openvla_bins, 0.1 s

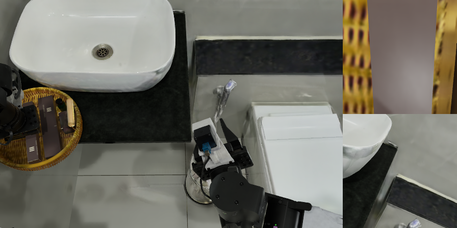R 85 29 554, -13 -78 61, 90 -35 -25, 40. L -384 49 740, -6 35 94, 95 -27 16, 34. Camera 701, 1 -49 -87

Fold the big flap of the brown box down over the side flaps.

128 128 128 128 128 128 108 128 125 121 127 128 128 95
